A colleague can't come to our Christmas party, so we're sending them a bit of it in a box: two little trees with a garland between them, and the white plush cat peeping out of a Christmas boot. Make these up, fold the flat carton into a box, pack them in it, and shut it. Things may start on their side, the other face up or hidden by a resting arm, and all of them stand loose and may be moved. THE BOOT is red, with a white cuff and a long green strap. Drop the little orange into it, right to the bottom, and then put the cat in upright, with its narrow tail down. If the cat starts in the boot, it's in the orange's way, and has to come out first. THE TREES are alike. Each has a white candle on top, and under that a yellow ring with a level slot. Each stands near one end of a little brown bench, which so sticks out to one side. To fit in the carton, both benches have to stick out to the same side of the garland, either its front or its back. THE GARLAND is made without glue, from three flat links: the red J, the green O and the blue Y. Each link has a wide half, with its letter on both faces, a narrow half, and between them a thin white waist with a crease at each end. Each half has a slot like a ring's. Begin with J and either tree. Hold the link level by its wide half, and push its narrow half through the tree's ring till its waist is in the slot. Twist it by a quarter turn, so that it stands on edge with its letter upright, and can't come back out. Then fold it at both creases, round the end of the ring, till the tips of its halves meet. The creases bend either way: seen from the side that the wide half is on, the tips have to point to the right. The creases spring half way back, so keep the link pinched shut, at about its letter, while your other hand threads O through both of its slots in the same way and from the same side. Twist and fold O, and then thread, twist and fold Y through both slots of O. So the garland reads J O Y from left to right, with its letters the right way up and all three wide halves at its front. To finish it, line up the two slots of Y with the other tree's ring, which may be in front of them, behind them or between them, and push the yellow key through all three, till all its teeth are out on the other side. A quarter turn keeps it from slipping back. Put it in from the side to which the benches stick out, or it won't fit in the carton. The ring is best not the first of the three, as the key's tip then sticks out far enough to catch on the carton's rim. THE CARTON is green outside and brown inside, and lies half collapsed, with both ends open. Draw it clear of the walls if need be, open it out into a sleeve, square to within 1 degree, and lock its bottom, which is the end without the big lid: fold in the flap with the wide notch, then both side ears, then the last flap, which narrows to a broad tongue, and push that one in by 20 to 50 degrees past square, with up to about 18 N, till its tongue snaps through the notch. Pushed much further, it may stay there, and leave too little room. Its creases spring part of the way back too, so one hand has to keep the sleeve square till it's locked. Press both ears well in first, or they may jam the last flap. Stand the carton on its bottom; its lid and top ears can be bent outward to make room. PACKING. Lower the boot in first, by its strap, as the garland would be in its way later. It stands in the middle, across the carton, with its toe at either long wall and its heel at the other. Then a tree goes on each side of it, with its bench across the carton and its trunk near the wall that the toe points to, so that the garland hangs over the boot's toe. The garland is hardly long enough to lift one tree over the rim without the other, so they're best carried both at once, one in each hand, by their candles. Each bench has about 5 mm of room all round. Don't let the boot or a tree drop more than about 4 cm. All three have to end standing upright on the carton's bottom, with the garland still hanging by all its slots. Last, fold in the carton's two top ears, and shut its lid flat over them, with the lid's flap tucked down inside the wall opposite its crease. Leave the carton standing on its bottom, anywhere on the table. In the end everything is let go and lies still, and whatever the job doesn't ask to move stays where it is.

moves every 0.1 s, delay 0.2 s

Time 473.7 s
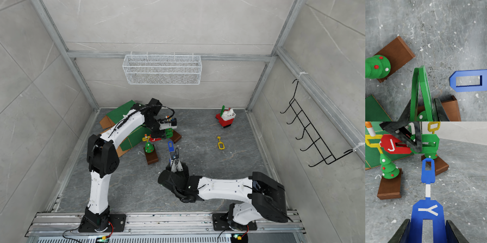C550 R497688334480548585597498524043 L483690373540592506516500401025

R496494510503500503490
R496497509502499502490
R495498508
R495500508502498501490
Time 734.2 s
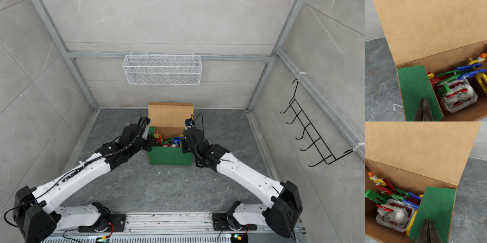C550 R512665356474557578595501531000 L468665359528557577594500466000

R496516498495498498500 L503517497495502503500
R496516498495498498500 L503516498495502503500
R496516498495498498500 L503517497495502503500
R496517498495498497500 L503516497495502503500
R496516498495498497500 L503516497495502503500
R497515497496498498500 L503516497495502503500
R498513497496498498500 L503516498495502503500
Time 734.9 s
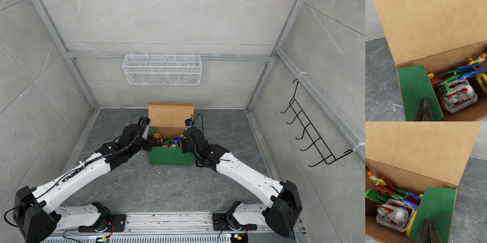C550 R512666356474558578595500531000 L468665359528557577594500466000

R498513497496498498500 L503517497495502503500
R498513497496498498500 L502515497495502502500
R498513497496498498500 L502513497496501502500
R498513497496499498500 L502513497496501502500
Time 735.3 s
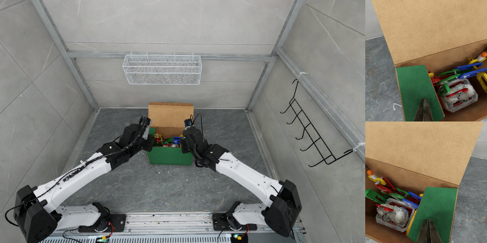C550 R512666356474558577595500531000 L469666359528557577594500465000

R499512498497499498500 L501513498496501502500
R499511498497499498500 L502513497496502502500
R500510498497499498500 L502513497496502502500
R500509498497499498500 L502513497496501502500
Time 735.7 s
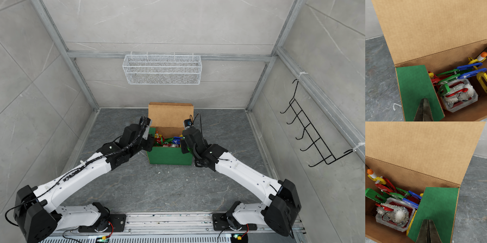C550 R511667357474558577595500531000 L469666359528557577594500466000

R500509498497499498500 L501513497496501502500
R500509498498499498500 L501513497496501502500
R500509498 L502513497496502502500
R500509498 L502513497496502502500
R502496494 L500500493496501502500
R503482490 L498486490496501502500
R497476484499498499500 L496481494496503498514
R490472480 L493479500497505493506
R481480476504498502500 L491491508497508487506
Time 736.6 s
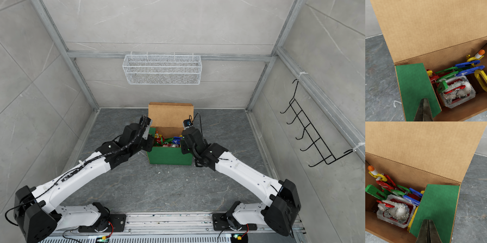C550 R511665354474561575594500533000 L469662357529559575593500464002

R476488475506499502500 L490497514496511484500
R484492483506501502500 L497498512498511486500
R483493486507502503500 L502500513499514484506
R480494487507502503500 L504502514500516482506
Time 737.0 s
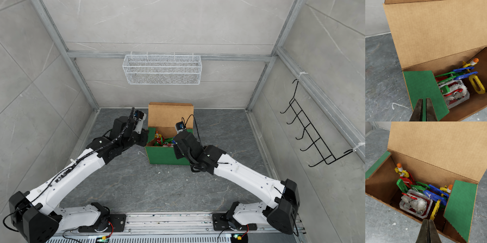C550 R501661344467560573591500541000 L463659362539557572591486462007

R482495490507502503500 L503505514500514485500
R477497488507501503500 L502505516500514484505
R475496488508502504500 L505503517500516482505
R479496491508503504500 L503502515501513485500
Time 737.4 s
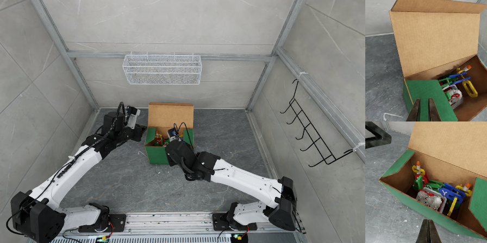C550 R494661338464557574590500544000 L462659366554552567584471454014

R476495489508502505500 L500503516500513484505
R475493489508502505500 L502501515500515481505
R479493491508502505500 L500500513500512483500
R486492497506503505500 L498500515500513481505
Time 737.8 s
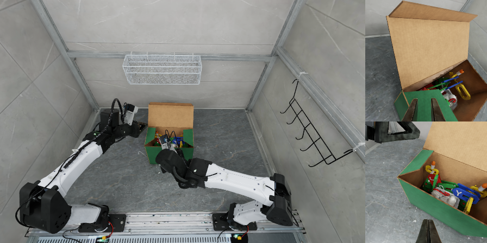C550 R486662332460553575588499548000 L461659372567543560574458447021

R497489506505505505500 L499497516501515479505
R501488509505506505500 L495497520500516476508
R501489508504505504500 L493498522500516475505
R501490508504504504500 L494492519501516476508
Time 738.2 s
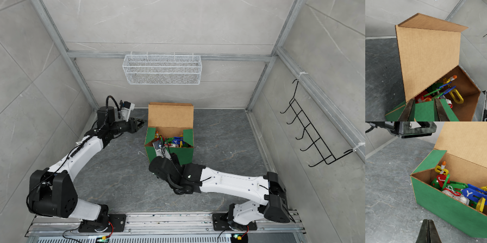C550 R482663329459551576587498548000 L458662380581529551557441443029

R500490507503504504500 L496485516504515478505
R500490507503504504500 L496482512505514481500
R500491507503504503500 L497482506506510487500
R500491507503504503500 L496485504505509490505
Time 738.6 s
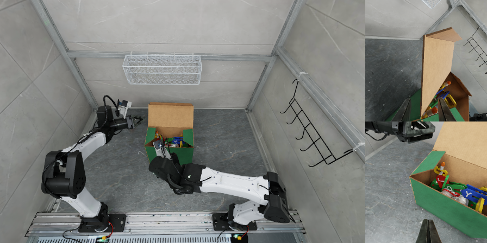C550 R482662329459551576588499548000 L457662386590512542538430440035

R501491507504504503500 L495488504504507491505
R501491507504504503500 L494493507503506491500
R501491507504503503500 L492498508502506492500
R501491507503503503500 L492498508502505492500
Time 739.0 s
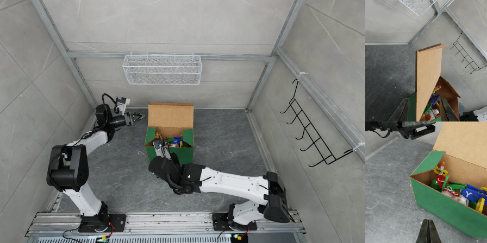C550 R482662329459551576588499548000 L457659387593504537528428437040

R501491506503503503500 L492496507503505492500
R501491506503503503500 L493495504503504494500
R501491506503503503500 L494496501503503497500
R501491506503503503500 L495496499503501499500
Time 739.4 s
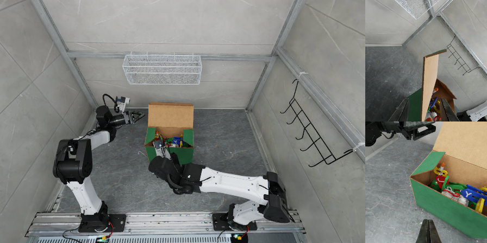C550 R482662329459551576588499548000 L456660390594497533520425437040

R501491506503503503500 L495498499503500500500
R501491507503503503500 L494501500
R501491506503503503500 L494501500
R501491506503503503500 L494501500
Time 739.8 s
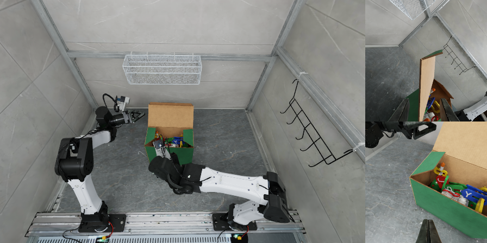C550 R482662329459551576588499548000 L456658390595496532518426436040

R501491506503503503500 L494501500
R501491506503503503500 L494501500
R501491506503503503500 L494501500
R501491506503503503500 L495502500
R500493504503502502500 L497502500
R500494503 L500503500
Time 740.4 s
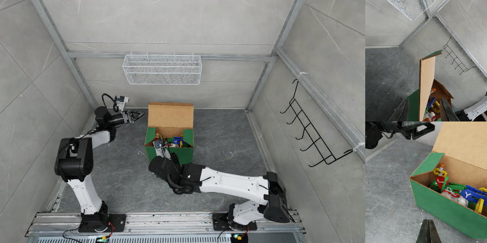C550 R482661330460549577588499547000 L455658390595495532518427435040

R500496502 L500504500
R500497502 L500504500
R500497501 L500504500
R500497501 L500504500
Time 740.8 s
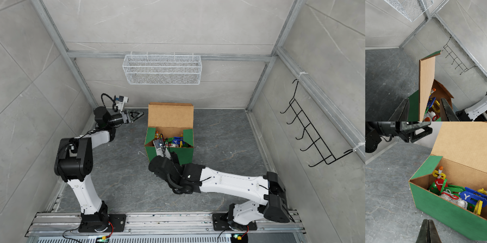C550 R482661330460548578589500546000 L455658390595495532518427434040

R500498501 L500504500
R500498501 L500504500
R500498501 L500504500
R501498502 L500504500
R501498502 L500504500
R500498501 L500504500
L500504500
L500503500
L500503500
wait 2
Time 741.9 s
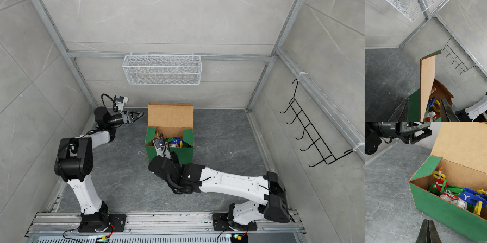C550 R482660330460548578589500546000 L455659390595495532518427434040

hold
L512499505
L524499509
L534497513501500500493
L539493515502500500493
L528489509508499502489
L515487504513497504493
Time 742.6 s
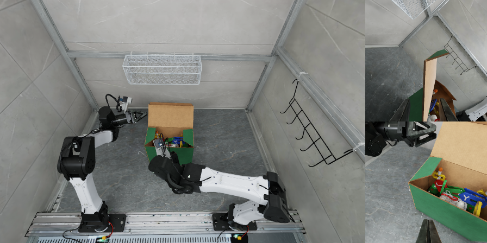C550 R482660331460547578589499546000 L463660392595495530517427434032

L506486498518497506500
L503482495521497507500
L503478490524497508500
L502475486526497509500
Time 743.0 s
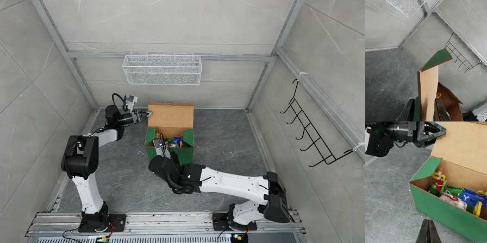C550 R482660331460547578589499546000 L466661392595497530521434428027

L502475483527498509500
L502478483526498509500
L502482482526498509500
L502484482526498509500
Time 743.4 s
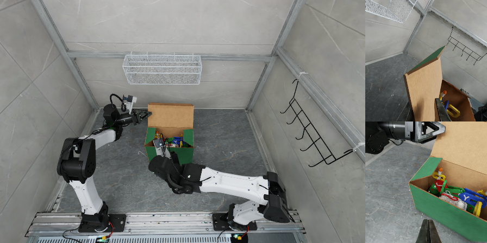C550 R482660331460547578589499546000 L465657389595498531527454415027

L502484481526499510500
L502483481526499510500
L503485480526500510500
L503486479527500510500
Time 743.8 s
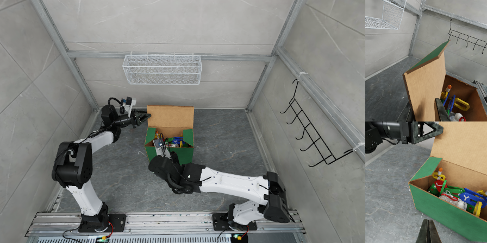C550 R482660331460547578589499546000 L465655385595500532531476408027

L503488479527500510500
L503489478526501510500
L503490478526501510500
L504492478526501510500
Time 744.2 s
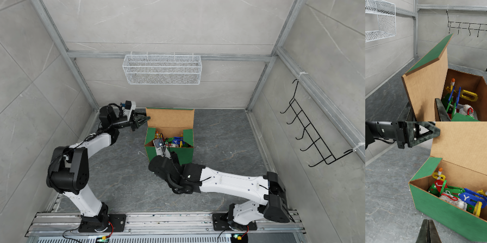C550 R482660331460547578589499546000 L465655380594502533533503406027

L504493478526502509500
L504494478526502509500
L505495478525502510500
L505497477525502510500
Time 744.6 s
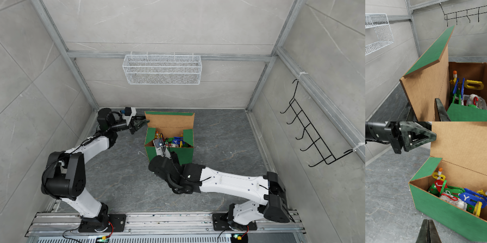C550 R482660331460547578589499546000 L464655376594503534532525409027

L505498477525503510500
L505499477525503510500
R497501502 L506500479524504509500
R494502505 L506501479524504509500
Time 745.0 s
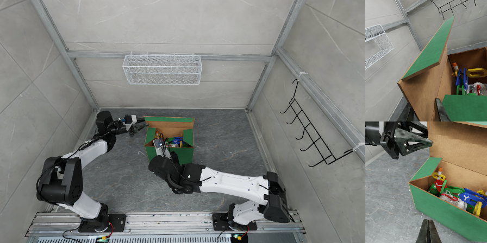C550 R482660331460547578589499546000 L464657372594504535529547417027

R491504507 L506502480523504509500
R490507508 L506503479523504509500
R489508507 L506503481521505509492
R488507507 L506503482519505509492
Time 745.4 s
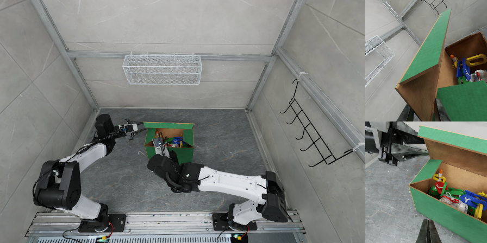C550 R480661333461547579589499545000 L464659368593506535522569431025

R487505507 L506503483517506510500
R487505507 L506505482516506510500
R484507509 L506506482515507511495
R482509510 L506506482514507511495
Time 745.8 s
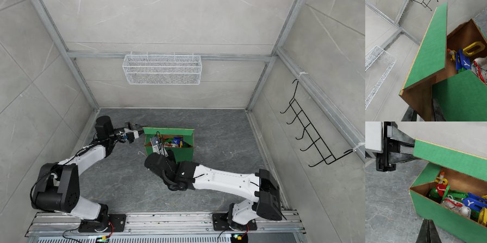C550 R477661335461546580590499544000 L464661366593508535515580442020

R484509508 L506505483510507509500
R485509506 L506504485507507506495
R486507505 L506502486505506504495
R486506505 L506502487503506503500
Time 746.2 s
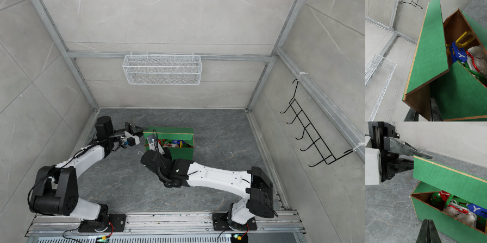C550 R474663338462547580590499544000 L463663364593512534505589455013

R487506505 L506502487501505503500
R489507503 L506502487500505502500
R492506502 L506502487501505501500
R494506500 L506503487503504501500
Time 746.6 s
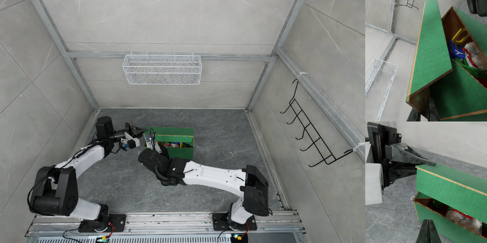C550 R471664340462546580590499544000 L463664364593513534501592460011

R495505500 L506504486504504500490
R496505499 L506506486505504500490
R496505499 L506502488504504500500
R496506499 L506496490504504499500
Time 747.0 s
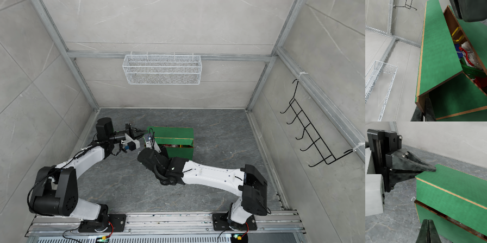C550 R470664340461546580590499544000 L463667362593513534500593463002

R496506499 L506495491502504499500
R496506499 L506495491502504499500
R496506499 L506495491501504499499
R496506499 L506495491501504499499
